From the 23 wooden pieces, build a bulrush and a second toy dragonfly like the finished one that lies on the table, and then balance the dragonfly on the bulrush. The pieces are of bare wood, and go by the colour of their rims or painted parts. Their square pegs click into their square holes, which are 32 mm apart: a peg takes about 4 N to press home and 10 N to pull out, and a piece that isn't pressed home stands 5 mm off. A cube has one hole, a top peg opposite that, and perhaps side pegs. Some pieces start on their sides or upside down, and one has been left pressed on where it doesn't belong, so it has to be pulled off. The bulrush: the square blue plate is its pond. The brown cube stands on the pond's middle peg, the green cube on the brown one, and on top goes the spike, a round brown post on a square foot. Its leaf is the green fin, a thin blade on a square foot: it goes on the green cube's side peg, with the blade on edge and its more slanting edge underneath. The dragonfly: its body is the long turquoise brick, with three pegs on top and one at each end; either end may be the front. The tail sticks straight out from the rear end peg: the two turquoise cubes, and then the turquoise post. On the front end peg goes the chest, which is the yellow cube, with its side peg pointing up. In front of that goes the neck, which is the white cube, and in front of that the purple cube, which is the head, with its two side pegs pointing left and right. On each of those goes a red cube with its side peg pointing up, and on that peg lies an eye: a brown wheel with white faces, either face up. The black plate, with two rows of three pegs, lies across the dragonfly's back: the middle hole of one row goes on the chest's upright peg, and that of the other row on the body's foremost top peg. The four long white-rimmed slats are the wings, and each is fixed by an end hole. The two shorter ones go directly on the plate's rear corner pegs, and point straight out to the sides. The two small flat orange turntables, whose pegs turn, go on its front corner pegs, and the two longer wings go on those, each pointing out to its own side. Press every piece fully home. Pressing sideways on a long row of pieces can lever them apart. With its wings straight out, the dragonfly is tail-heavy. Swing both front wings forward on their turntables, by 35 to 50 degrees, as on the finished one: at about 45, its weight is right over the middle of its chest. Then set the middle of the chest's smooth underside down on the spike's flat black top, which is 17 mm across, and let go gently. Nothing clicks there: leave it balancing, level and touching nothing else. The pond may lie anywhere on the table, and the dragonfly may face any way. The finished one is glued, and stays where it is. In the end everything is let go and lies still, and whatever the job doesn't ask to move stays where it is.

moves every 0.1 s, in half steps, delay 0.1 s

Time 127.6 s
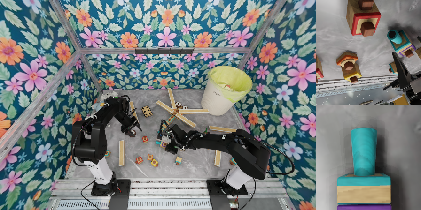C552 R514696317456589515532500595058 L471668325554579471577468555050

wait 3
R498498501500500500460 L500500500500500500511
R498498501500500500460 L502500499500500500511
R498498501500500500461 L502500499500500500506
R500498500500500500471
